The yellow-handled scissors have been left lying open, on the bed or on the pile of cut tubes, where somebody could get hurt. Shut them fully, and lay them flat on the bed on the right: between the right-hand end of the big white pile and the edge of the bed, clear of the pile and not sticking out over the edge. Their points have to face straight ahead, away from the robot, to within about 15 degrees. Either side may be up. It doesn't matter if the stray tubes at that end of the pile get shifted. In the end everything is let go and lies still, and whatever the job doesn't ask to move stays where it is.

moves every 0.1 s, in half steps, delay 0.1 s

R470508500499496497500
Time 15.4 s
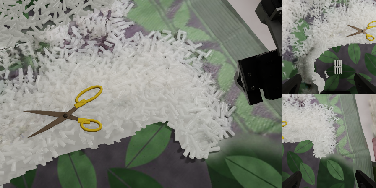C563 R549623327485587547595500531092 L420626289489590543596498528092

R442514501499492496500
R438516501499492497500
R437520505498488493500
R436520511500484489500
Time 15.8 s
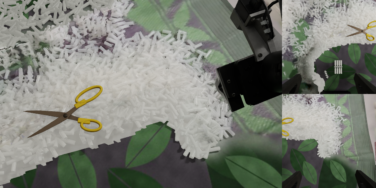C563 R541625326482588545592499539092 L420626289489590543596498528092

R432522512498480487500
R426526512498476487500
R428524512499474485500
R436516511502476488500
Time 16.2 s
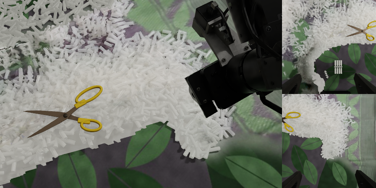C563 R529629326482590540585494552092 L420626289489590543596498528092

R432514512502474488500
R427510514504470489500
R431506514506470489500
R427508514506466489500
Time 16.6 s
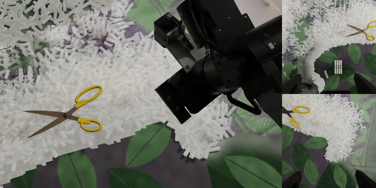C563 R517634326482592534576491564092 L420626289489590543596498528092

R425510513506464489500
R431506514505466491500
R426510512505464491500
R424514511505462491500
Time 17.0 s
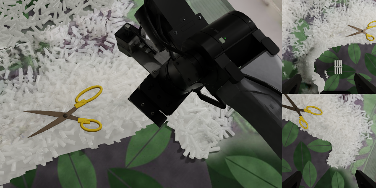C563 R506637327481594530563488577092 L420626289489590543596498528092

R428512510505464491500
R424516511505462491500
R422518510503460492500
R426514510505464493500
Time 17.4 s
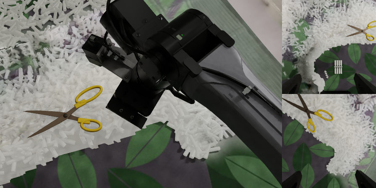C563 R496641328481594527550486585092 L420626289489590543596498528092

R423520506502460494500
R420524505502458494500
R428522504502462494500
R423528500499460496500
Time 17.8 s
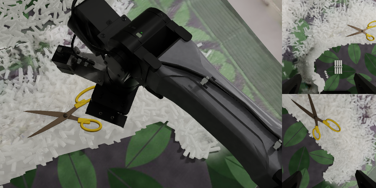C563 R485644329480595524533483593092 L420626289489590543596498528092

R420532499499456496500
R426528499499460497500
R424536494497456497500
R424542492495454496500
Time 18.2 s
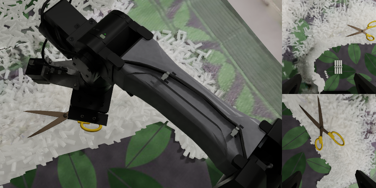C563 R473650331479595521513481597092 L420626289489590543596498528092

R431538492494458498500
R434548489493458495500
R442552485491460495500
R446550485491462495500
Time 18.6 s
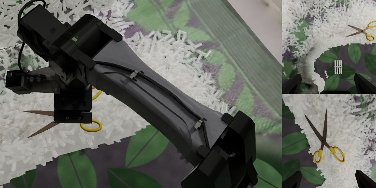C563 R462656333476595519495480598092 L420626289489590543596498528092

R463542480491468495500
R476540479491476495500
R484536479491482497500
R485536482491486497500
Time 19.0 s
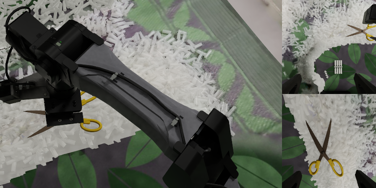C563 R456662334475596516483480596092 L420626289489590543596498528092

R485542482491488497500
R482544485491490497500
R482544485491490497500
R482544485491490497500
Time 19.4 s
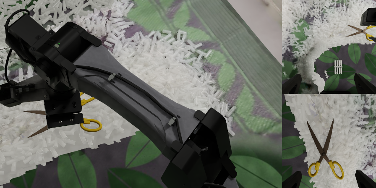C563 R455664334476596515480480596092 L420626289489590543596498528092

R481540487492490499500
R481534487494490500500
R484528486494492500500
R487528483492492499500
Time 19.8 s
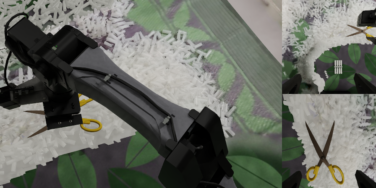C563 R454666334476596514478480596092 L420626289489590543596498528092

R490528481490494499500
R492528482491494497500
R492528482491494497500
R493528483491494497500
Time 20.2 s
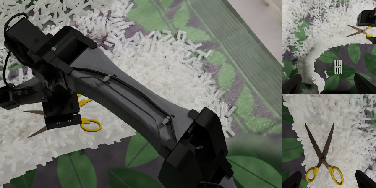C563 R453667334475596514478480595092 L420626289489590543596498528092

R493526483491494497500
R493524483491494497500
R493524483490494499500
R493524483492494499500
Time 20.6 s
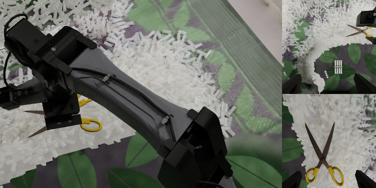C563 R453667334476596514478480595092 L420626289489590543596498528092

R493522483492494499500
R493520483492494497500
R493512483492494499500
R493512485494494500500
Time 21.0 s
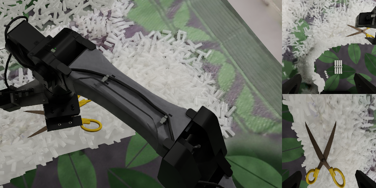C563 R453669334476596513477481596092 L420626289489590543596498528092

R491512484494494500500
R491512484492496499500
R491512484492496499500
R491512484494496500500
R493512483492496499500
R493514483492496499500
R493512483492496499500
R493514483492496499500
R493512483492494499500
R493514483492496499500
R493514483492496499500
R492518480492494499482
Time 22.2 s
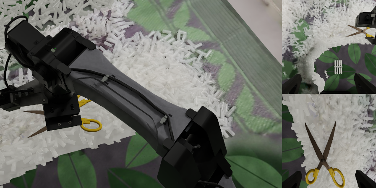C563 R453668334476596514477481595092 L420626289489590543596498528092

R488524479492494499482
R488524479492494499490
R487528478492494499500
R487530478492494499500
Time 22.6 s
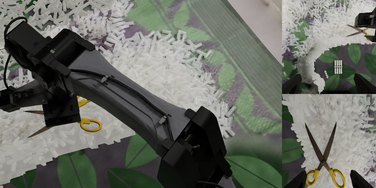C563 R453669334476596514477481595075 L420626289489590543596498528092

R488530479492494499500
R488530479492494499500
R486530480494494500500
R486526480493496502500
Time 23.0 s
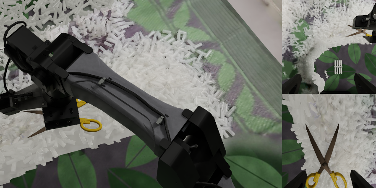C563 R452671333476596513476481595075 L420626289489590543596498528092

R487526478493496502500
R486524480493496502500
R488516481493496502500
R487516483495496502500
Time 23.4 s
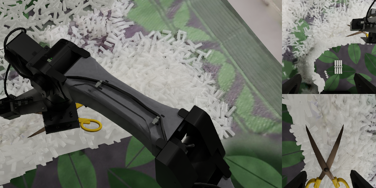C563 R451675333477596512476482595075 L420626289489590543596498528092

R489522483493496502500
R491524484493496502500
R490520486493496502500
R490522486493496502500
